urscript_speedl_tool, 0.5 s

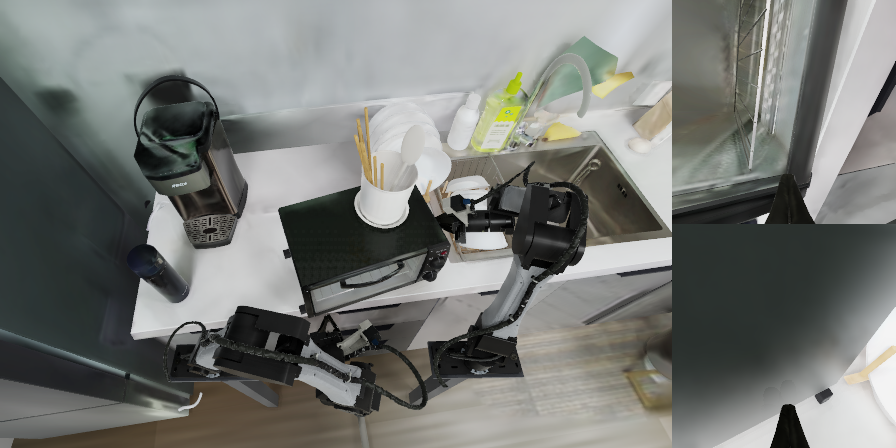R 243 793 514, -93 31 18, 15 -12 98, 0. L -31 833 264, -9 35 93, 28 91 -32, 0. Camera 899, -1 84 54, 100 1 0

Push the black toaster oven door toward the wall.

speedl(in_tool([0.000, 0.000, 0.000, 0.00, 0.00, 0.00]), a=5) # right
rq_move(255) # right
speedl(in_tool([-0.015, -0.061, 0.055, 0.13, -0.03, 0.14]), a=5) # left
rq_move(255) # left
